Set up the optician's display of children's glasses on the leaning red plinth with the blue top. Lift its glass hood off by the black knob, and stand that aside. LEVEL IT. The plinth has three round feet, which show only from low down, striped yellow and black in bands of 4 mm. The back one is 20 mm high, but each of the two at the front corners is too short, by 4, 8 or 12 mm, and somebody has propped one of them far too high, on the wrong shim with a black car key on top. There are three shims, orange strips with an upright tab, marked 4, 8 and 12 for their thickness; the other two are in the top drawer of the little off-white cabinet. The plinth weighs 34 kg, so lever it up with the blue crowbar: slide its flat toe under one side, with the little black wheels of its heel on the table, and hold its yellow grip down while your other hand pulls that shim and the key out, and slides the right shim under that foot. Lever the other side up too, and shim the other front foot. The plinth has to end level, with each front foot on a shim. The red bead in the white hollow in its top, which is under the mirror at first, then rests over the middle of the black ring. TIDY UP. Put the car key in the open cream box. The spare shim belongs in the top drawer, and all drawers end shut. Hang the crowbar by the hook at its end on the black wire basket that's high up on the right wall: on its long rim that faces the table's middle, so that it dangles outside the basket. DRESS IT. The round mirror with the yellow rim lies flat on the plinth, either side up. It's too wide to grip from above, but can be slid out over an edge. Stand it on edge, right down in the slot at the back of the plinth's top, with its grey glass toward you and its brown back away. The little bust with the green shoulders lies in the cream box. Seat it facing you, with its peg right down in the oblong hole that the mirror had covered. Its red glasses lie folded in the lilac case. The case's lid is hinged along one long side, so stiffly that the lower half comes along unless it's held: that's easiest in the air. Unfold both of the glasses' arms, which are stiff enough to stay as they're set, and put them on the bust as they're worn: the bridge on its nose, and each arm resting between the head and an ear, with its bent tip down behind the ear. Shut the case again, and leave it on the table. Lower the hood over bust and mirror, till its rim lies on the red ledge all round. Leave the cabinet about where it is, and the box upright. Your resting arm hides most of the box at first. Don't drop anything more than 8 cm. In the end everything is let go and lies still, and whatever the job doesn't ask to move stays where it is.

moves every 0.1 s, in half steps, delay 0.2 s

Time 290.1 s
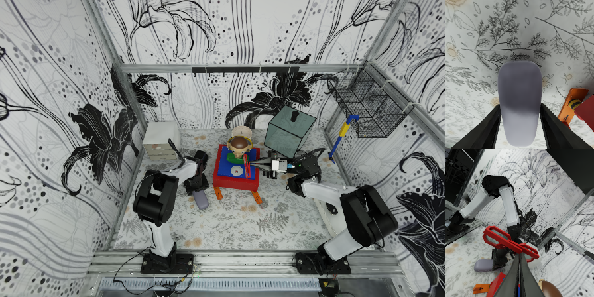C551 R525645353402482495507442581004 L471721363499600506590498543055

L482518463483500508490
L482518463483500508490
L482518463483500508490
L482518463483500508490
L482518463483500508490
L500500500500500500490
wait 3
L498500498500500500526
L498500498500500500526
L500500498500500500520
L504496499
L504494501
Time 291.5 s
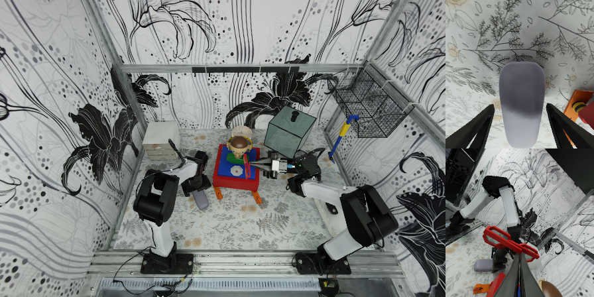C551 R525645353402482495507442581004 L470722363498600505590500543078

L504494501
L504482501
L506472501
L506438501501500496500
L509404504505500493500
L526378498512504471466
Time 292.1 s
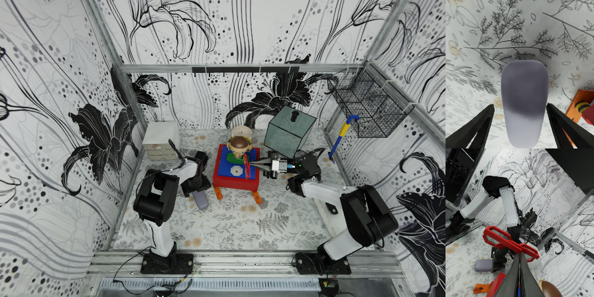C551 R525645353402482495507442581004 L470721362497600503590502543079

L539372481518506451466
L549382463517510435480
L558394457519514426500
L566404453518520421500
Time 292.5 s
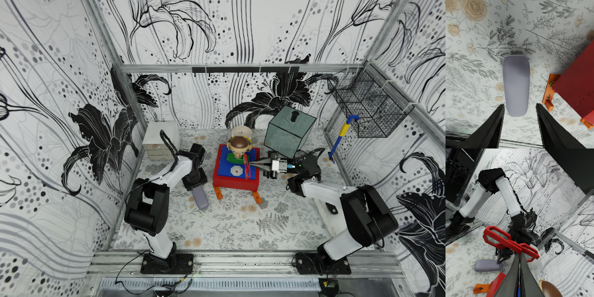C551 R525645353402482495507442581004 L473705362509599511589487543047

L572404456519522418500
L576396463525522417500
L579388469529522414500
L577382469531522414500
